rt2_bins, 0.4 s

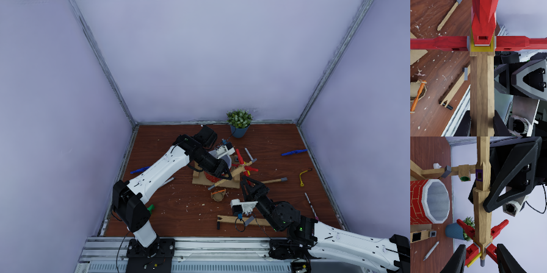R 194 -85 252, 84 54 -3, 9 -7 99, 39. L 212 -21 259, -25 -71 -65, -56 -45 70, 24. Camera -104 50 895, 64 3 -77, 1 -100 -3

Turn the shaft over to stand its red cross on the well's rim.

0 128 128 128 128 128 128 147 128 128 128 128 129 128 255
